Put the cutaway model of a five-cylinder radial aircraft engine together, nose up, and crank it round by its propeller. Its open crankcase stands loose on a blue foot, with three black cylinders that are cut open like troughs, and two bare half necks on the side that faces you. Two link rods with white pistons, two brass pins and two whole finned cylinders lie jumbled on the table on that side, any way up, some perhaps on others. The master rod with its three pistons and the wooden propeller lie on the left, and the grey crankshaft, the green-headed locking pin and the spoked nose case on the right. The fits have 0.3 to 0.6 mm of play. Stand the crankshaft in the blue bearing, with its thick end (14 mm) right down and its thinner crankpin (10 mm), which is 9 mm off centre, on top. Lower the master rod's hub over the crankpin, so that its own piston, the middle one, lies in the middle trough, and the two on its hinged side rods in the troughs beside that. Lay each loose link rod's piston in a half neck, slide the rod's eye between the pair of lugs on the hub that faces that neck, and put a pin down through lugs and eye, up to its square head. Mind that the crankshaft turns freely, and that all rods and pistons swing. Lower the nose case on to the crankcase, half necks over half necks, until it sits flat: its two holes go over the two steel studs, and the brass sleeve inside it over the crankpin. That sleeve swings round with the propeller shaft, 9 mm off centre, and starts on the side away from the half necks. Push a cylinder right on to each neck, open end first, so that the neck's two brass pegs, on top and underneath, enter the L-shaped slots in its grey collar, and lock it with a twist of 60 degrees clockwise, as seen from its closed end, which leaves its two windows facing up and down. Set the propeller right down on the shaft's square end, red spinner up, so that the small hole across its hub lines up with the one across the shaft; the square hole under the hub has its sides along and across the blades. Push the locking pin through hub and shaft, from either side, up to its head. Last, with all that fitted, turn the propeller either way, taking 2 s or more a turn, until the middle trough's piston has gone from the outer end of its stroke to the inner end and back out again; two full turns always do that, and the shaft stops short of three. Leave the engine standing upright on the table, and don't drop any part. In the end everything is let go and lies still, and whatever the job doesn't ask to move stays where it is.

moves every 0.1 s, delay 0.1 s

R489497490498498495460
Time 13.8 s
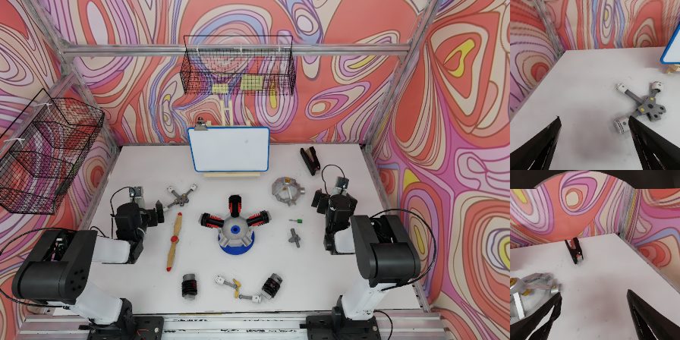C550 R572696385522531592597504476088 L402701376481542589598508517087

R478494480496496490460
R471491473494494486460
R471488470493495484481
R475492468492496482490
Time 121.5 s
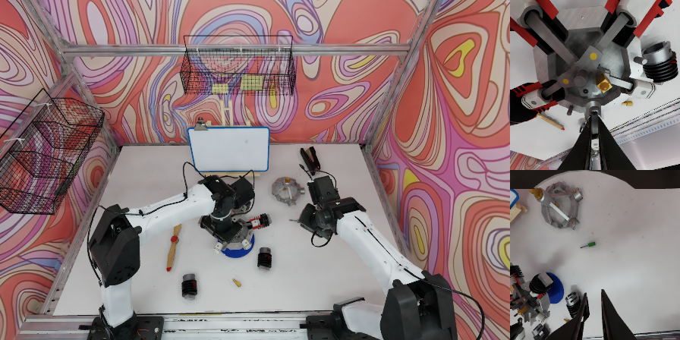C550 R543690348490593535585526455016 L476695338498600496580500440007

hold
hold
hold
hold
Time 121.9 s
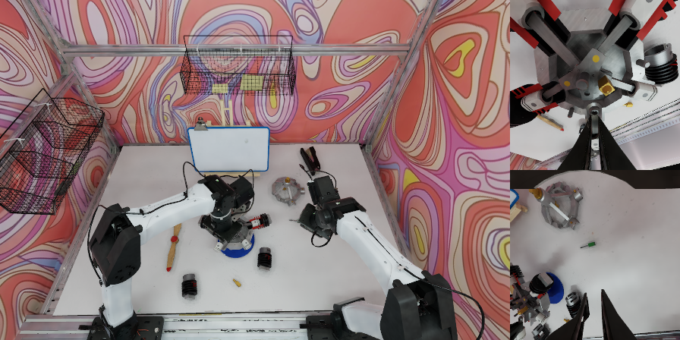C550 R543690348490593535585526455016 L476696338498600496580499441007

hold
L500503500
L500506500500498499493
L500506499
L501506500
L502504501
L502504501
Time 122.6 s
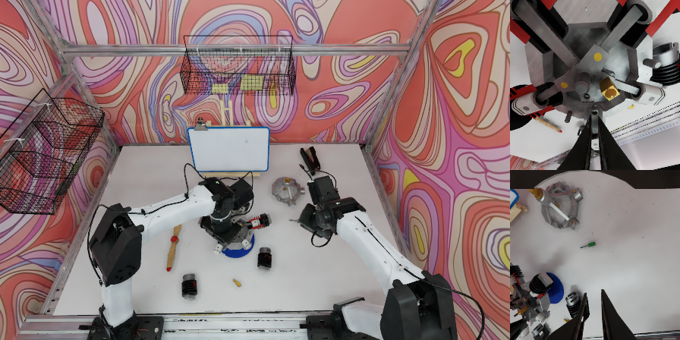C550 R543690348490593535585526455016 L476698338499600496581499442007

L501505500
L501503501
L501501501
hold
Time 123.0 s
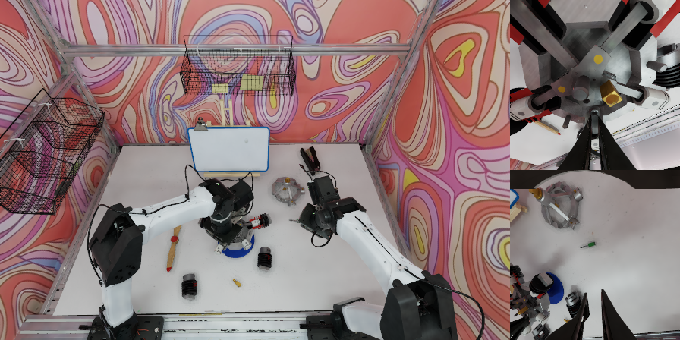C550 R543690348490593535585526455016 L476699338499600496581498442007

hold
L501500501
L502500501
L502500502
L502500502
L502500502
L502499503
L502498503
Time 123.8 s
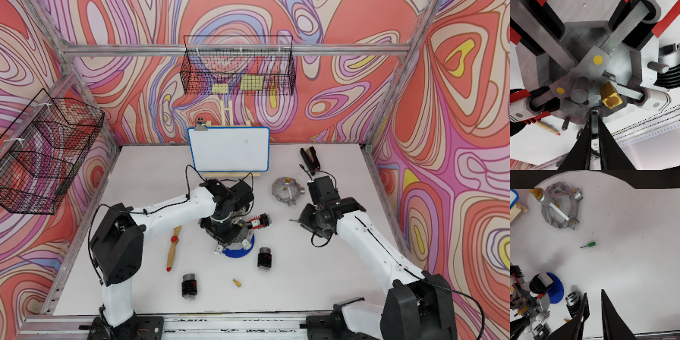C550 R543690348490593535585526455016 L476700338498600495581498442007

L502498503
L503498503
L503497504
L503497504
L502497504
L502497504
L502498503501500500493
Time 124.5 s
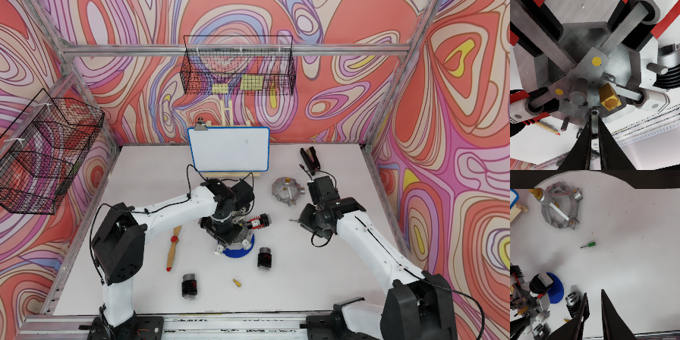C550 R543690348490593535585526455016 L477699339500600496582498442007

L501499502500499501493
L499501500
L499502500499498502493
hold
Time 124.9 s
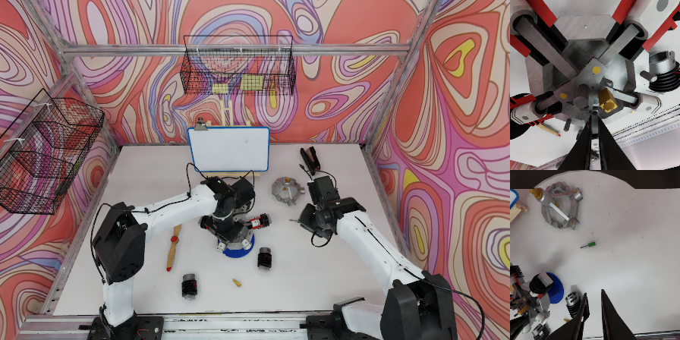C550 R543690348490593535585526455016 L478699339500600496582498442007

L499502501500497501493
L500502501500497501493
L500502502500495501493
L500502503500494501493
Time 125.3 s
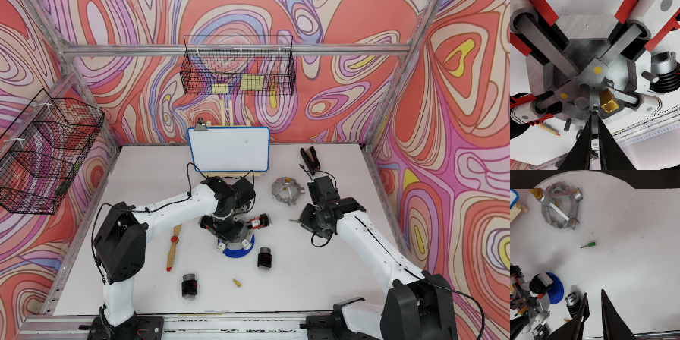C550 R543690348490593535585526455016 L478699339499600495583498444007

L500502505500492500493
L501501507500491500493
L502501507501492500493
L503500506501493500493
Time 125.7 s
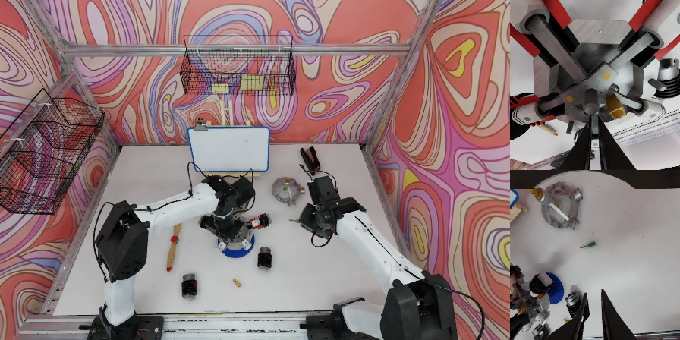C550 R543690348490593535585526455016 L478699341499600495586498450007

L502500504501495500493
L502500503501496499493
L502500502501497499493
hold
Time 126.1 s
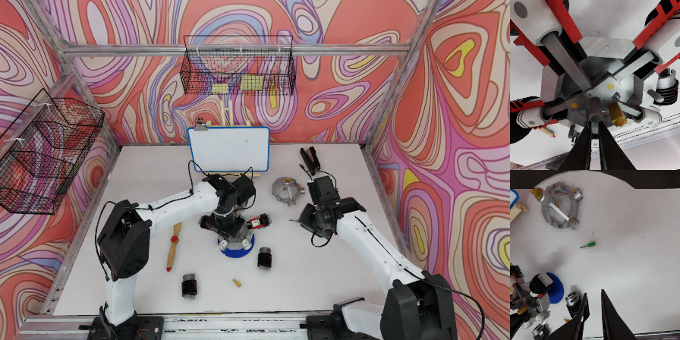C550 R543690348490593535585526455016 L478699342500600496588498453007

hold
hold
L500500500500499500514
L500500499500499500512
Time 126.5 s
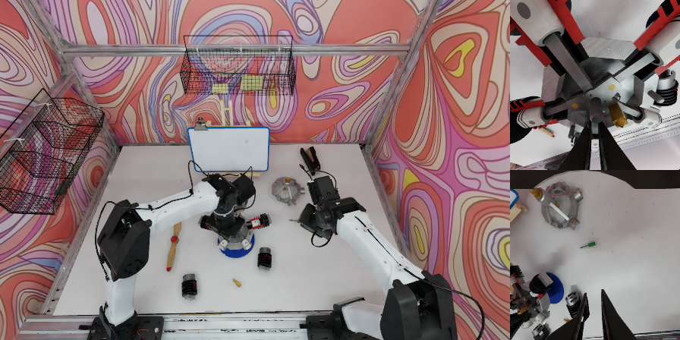C550 R543690348490593535585526455016 L479699343500600497589498454014

L500500499500499500510
L499500498
L498500498
L498500498
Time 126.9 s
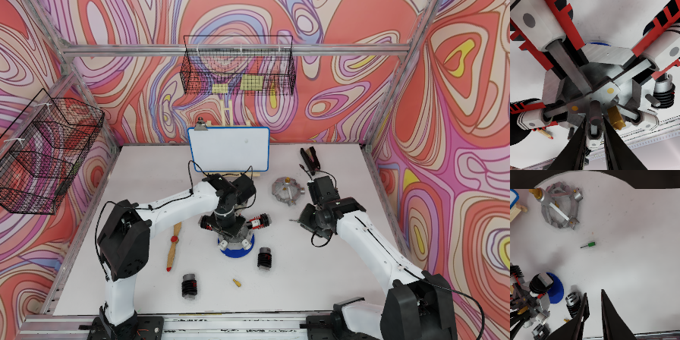C550 R543690348490593535585526455016 L479699343501600497589498455019

L498500498
L498500498499502501500
L498500498
L498500498
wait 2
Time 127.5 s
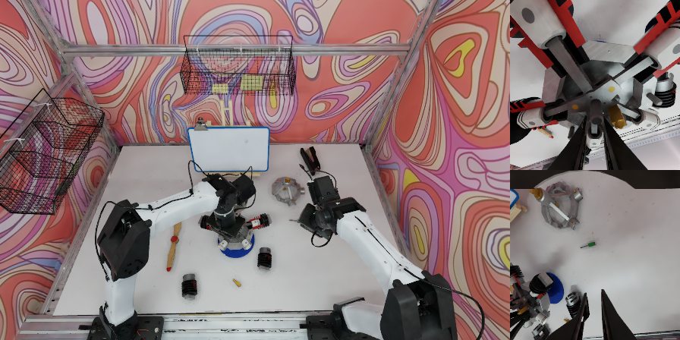C550 R543690348490593535585526455016 L479699343500600497589498454019

hold
hold
hold
hold
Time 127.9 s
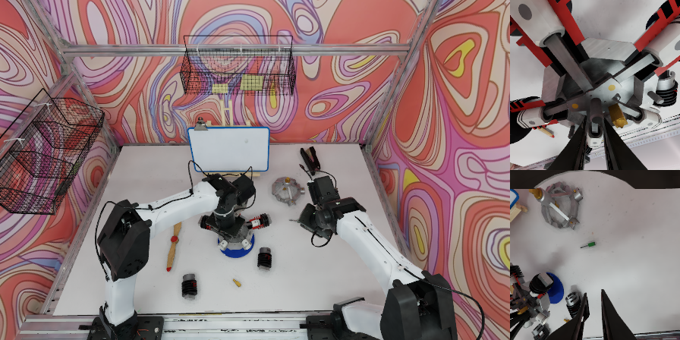C550 R543690348490593535585526455016 L478699343500600497588498453019

L501495501
L501491501
L501479500
L501470498500501500500
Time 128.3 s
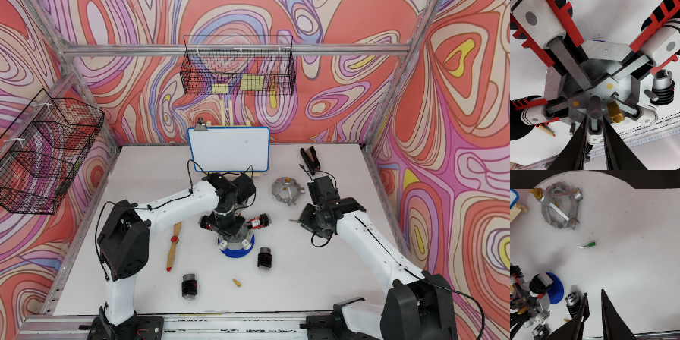C550 R543690348490593535585526455016 L479696343501600497588498453019

L501473493500508502500
L500480488499514504500
L498491483498520506500
L500495480498524507500
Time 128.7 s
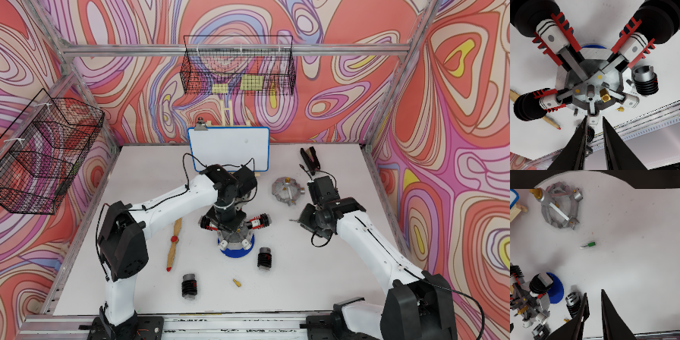C550 R543690348490593535585526455016 L480690342500600497584499445019

L501499481499526507500
L501500483500527507500
L501502484500527507500
L501503485500527507500
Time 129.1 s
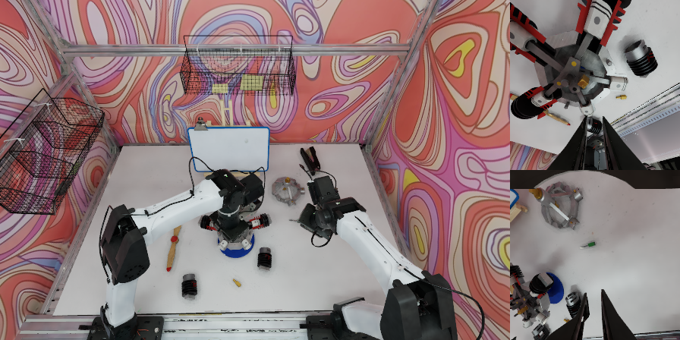C550 R543690348490593535585526455016 L482689335493600497564502423019

L502505485500527508500
L502507485500528508500
L502509485500528508500
L501510486499528507500
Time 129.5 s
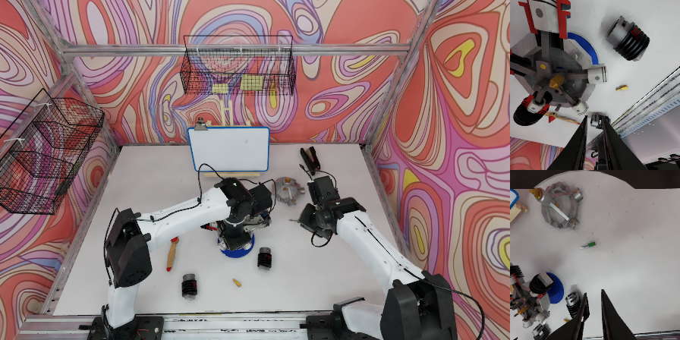C550 R543690348490593535585526455016 L484690330487599500540505409019

L500512485499527508500
L499514484499527509500
L499516484499527509500
L499516484499528509500
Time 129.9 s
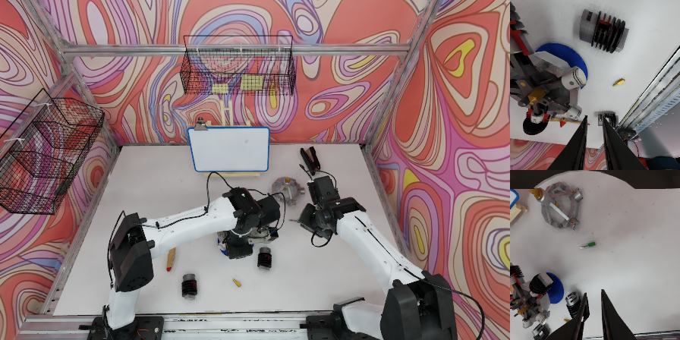C550 R543690348490593535585526455016 L486692325482598503514506401019

L499517485499527508500
L500518486500527508500
L502520486500527507500
L503521486500528507500
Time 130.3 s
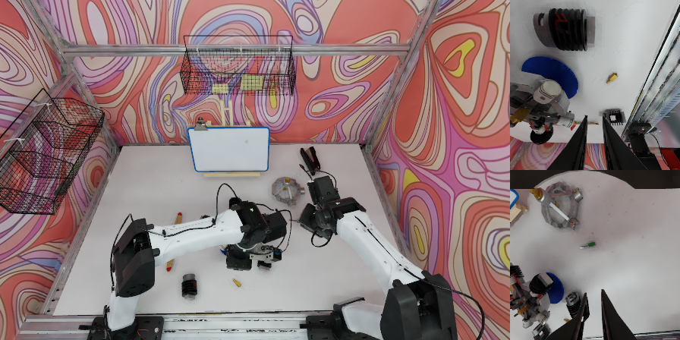C550 R543690348490593535585526455016 L486695320478597507490505401019

L503523486500528507500
L503524486500527507500
L503524488500526507500
L502522490500523506500
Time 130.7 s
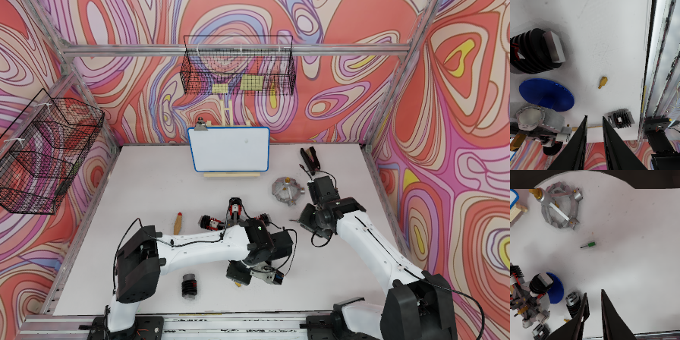C550 R543690348490593535585526455016 L488701314475596514460503408019

L501519492500519505500
L500514495501513504500
L500513496501511503500
L499513496501510503500
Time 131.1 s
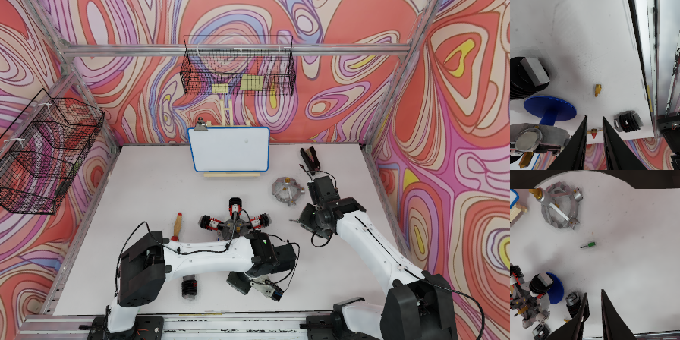C550 R543690348490593535585526455016 L490704312476595517447502415019

L498514495500510504500
L499513494500511504500
L499514494500511504500
L498513494500509504500
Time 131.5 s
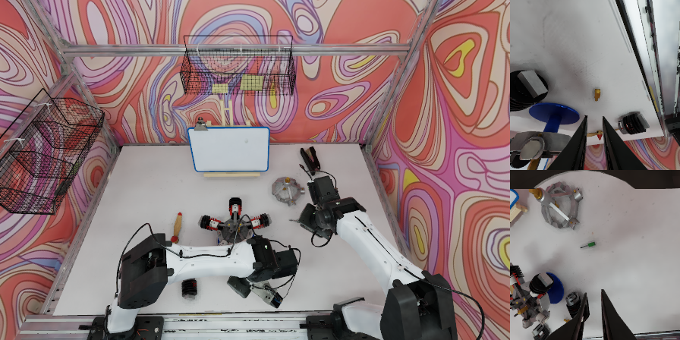C550 R543690348490593535585526455016 L490705311476595519440501420019

L496511496500506504500
L496508498500503503500
L495507499501501503500
L495507499
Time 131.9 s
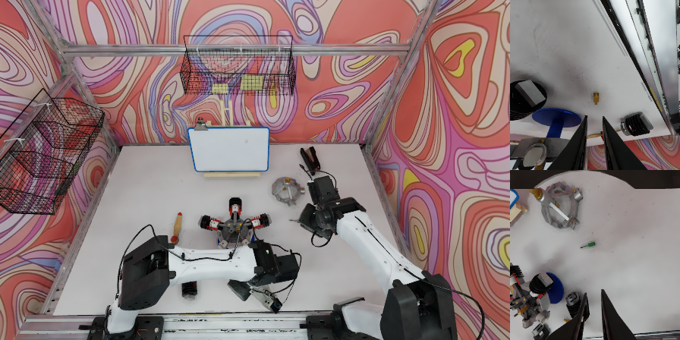C550 R543690348490593535585526455016 L491706310476595520437500423019

L495507499
L496506499
L498504499
hold
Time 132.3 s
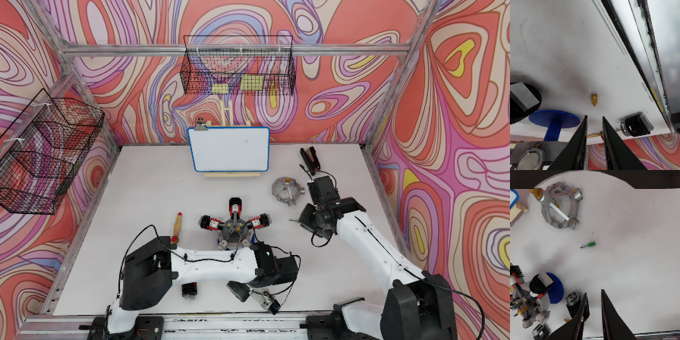C550 R543690348490593535585526455016 L490708310474594521436499423019

hold
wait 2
L500508500499500498505
L500514500499500497505
L501517500499500495500
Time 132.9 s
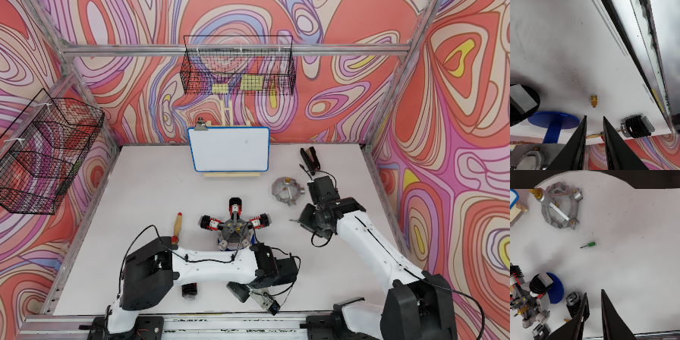C550 R543690348490593535585526455016 L488711310473594521436499423023

L505510501499500495500
L507507501499500495500
L508505501499500495500
L505507500499500496500
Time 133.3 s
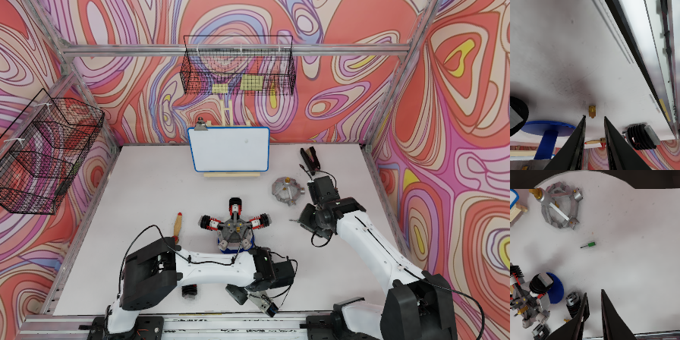C550 R543690348490593535585526455016 L489715310476595522436501423023

L503506500
L504506500
L504506500
L503507500
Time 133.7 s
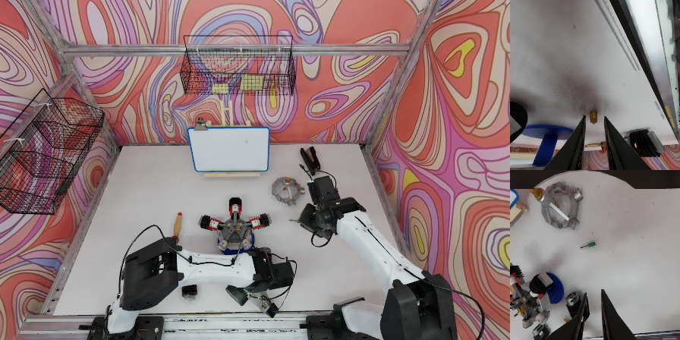C550 R543690348490593535585526455016 L489716310477595522436502423023

L502507500
L502505500
L502503499
hold
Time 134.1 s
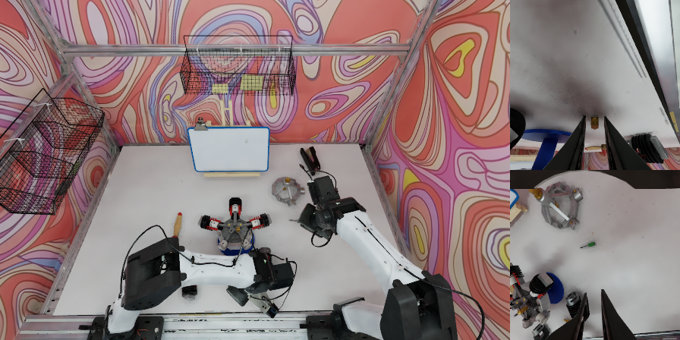C550 R543690348490593535585526455016 L490718310477595522436502423023

hold
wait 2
L500500499498500500495
L500500499498501500495
L500500499499501500494
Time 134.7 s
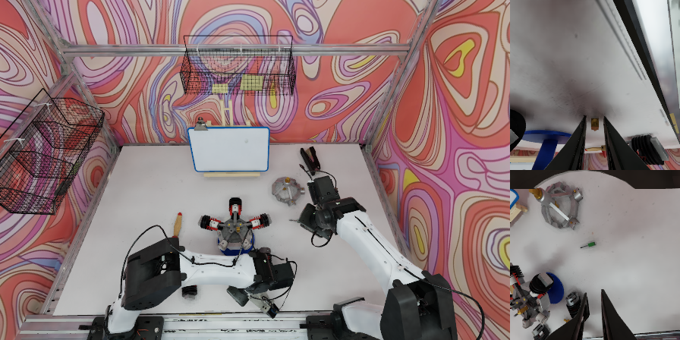C550 R543690348490593535585526455016 L490718310478595521436502423019

L500500500499500500494
L500500501500500500494
L500500501500500500494
L500499501500500500495
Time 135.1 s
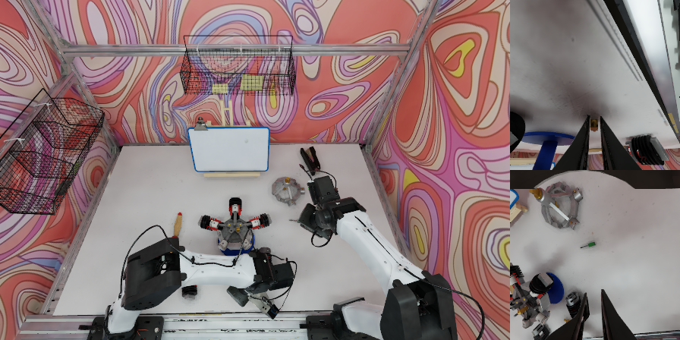C550 R543690348490593535585526455016 L490718309478595520435501424011

L500499501500500500495
L500499501500499500495
L500499501500499500495
L500499501500499500495
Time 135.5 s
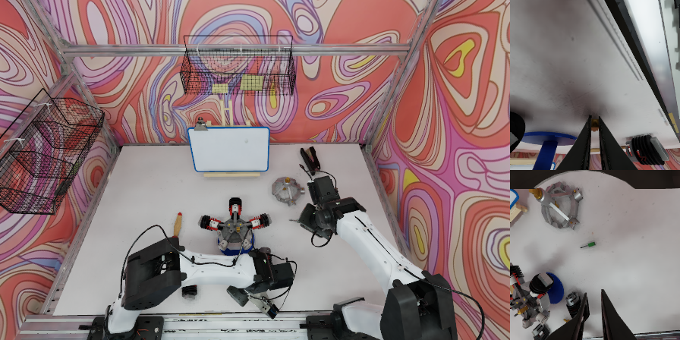C550 R543690348490593535585526455016 L490718310478595520435501424009

L500499500500500500507
L500499500
hold
hold
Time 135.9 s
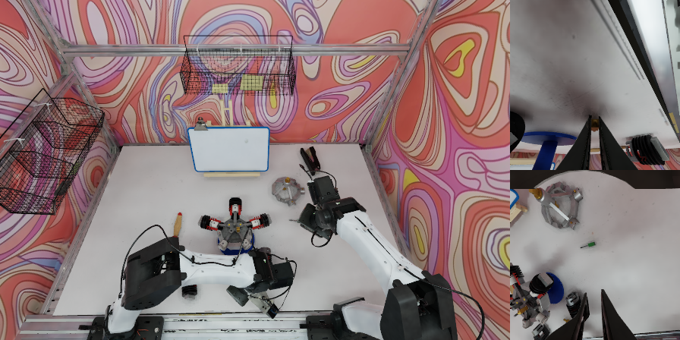C550 R543690348490593535585526455016 L490718310478595520435501424009

R497500504501491498532 L500493500
R495500508502483497532 L500486500
R493499512502476496518 L500481500501497498500
R491498516503472496500 L502477501502495495500
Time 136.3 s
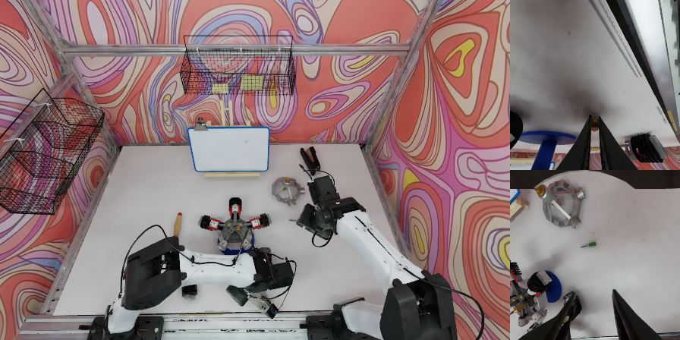C550 R543691348489593534590524464047 L489717310476595520435500424009

R489494520504470496500 L502476502505490489500
R487492522505468496500 L502475503508485483500
R487491524505468497500 L502476502509482479500
R487492525504467497500 L503480503510480477500
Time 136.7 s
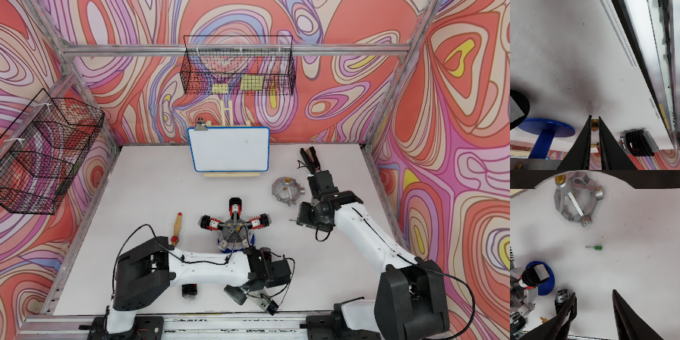C550 R542691353485593532598519489047 L488712309483596521444508418009

R488493526504467497500 L507483504511479476500
R487493526504467496500 L509484506511479476500
R487494527503467496500 L510483507512479476500
R487495528502467496500 L510482508512478475500
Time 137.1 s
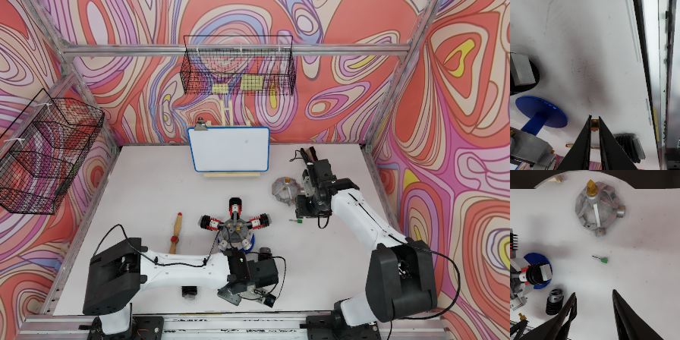C550 R539689363480593531597514521047 L486709310497596527466524409009

R488496531502467497500 L510480509513478474500
R488497531501467497500 L510479509513478474500
R488500533501467497500 L511477510513478474500
R488503534501467496500 L511477511513478474500
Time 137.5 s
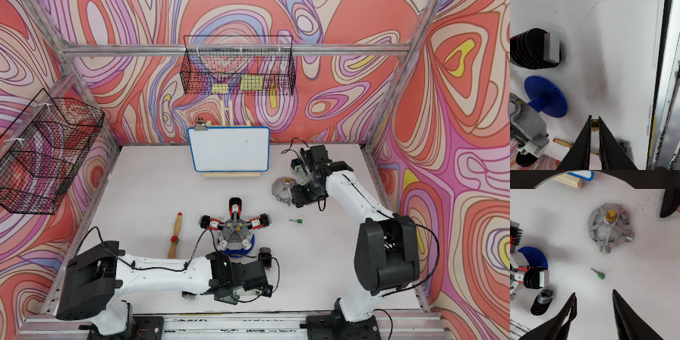C550 R537688375477593527587508548047 L485705312507593536490537408009

R488507535500467497500 L510475512513478474500
R488510536500468497500 L509474513513478474500
R490508523499476498500 L510477512511483479500
R490510522499476498500 L509477513511483479500
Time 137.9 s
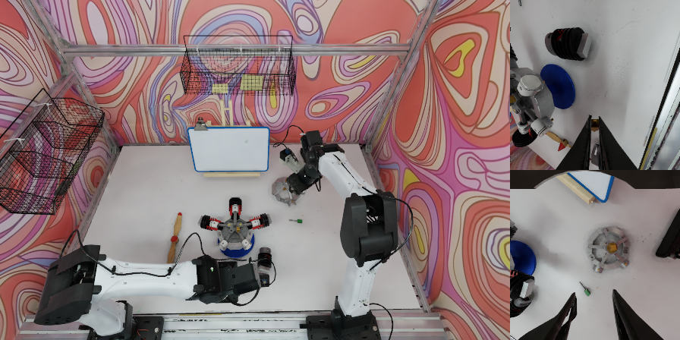C550 R535690388476594524574502567047 L484702313514588545510544411009

R490511523498475498500 L508477514511483478500
R490510522498479500500 L506479511510486481500
R491515524498477499500 L507476513511485479500
R492516522496476498500 L508474515512483477500
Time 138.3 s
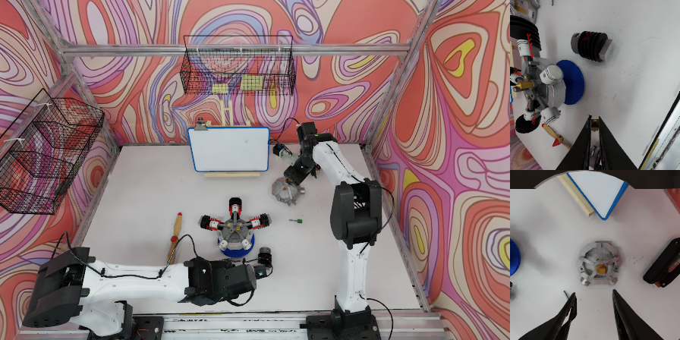C550 R534693398475595520558497582047 L484699316519583553529547417009

R491512520497479499500 L507477513510485480500
R493511506496485501500 L506474516511484479500
R496510490494491502500 L506472518512482477500
R496505489495494503500 L504471521513479474500
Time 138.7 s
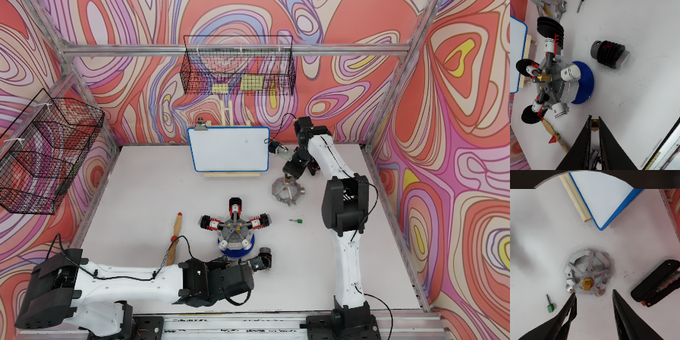C550 R533695403475595518547495588047 L484695319521576561546548425009

R495504493496496503500 L504469523514478473500
R494504493496497503500 L504469525514477472500
R494504493496497503500 L503469526514477472500
R495504495497498503500 L502471527515477471500
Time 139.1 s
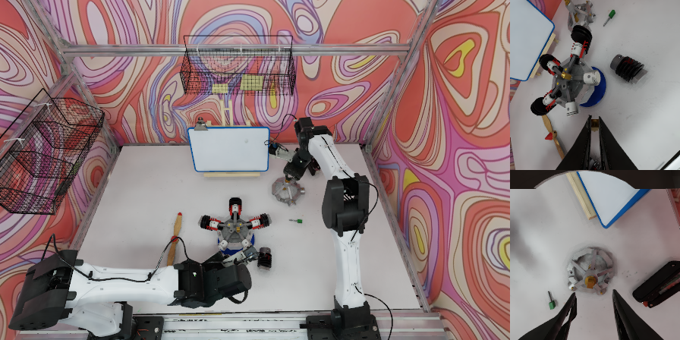C550 R533695402474595516545498589047 L483691324521567571566544439009

R496504497497499502500 L500473529515476471500
R498504499 L500474530515476471500
R499503500 L500474531515476471500
L500477531515477472500
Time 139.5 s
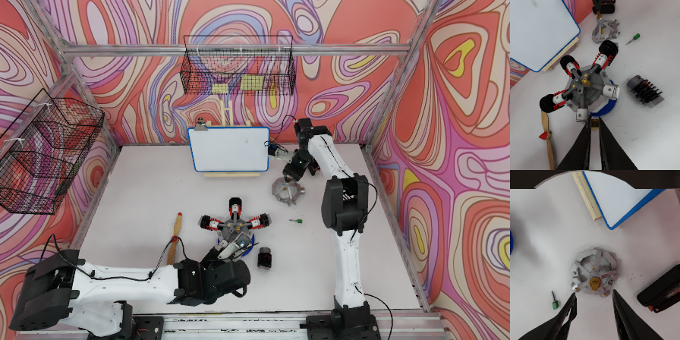C550 R532696401472595513544501590047 L482688332518555581585533458009

L499481530515477473500
R500498502 L498483529514477473500
L498483527514478473500
L497483525514479475500
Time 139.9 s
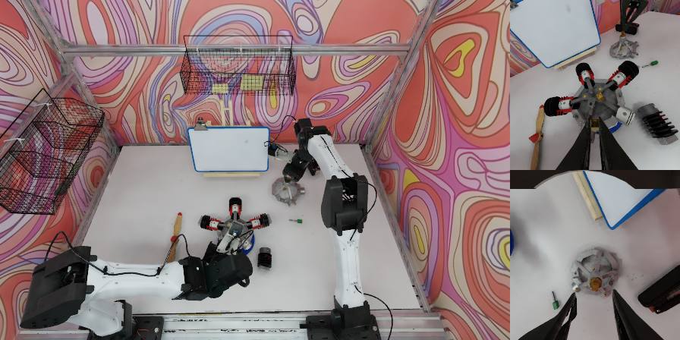C550 R532695402472595514544500590047 L482687338512547588595522476009

L497483523514480476500
R500502499 L497484517511485481500
L498484515511487482500
L498483514510488483500
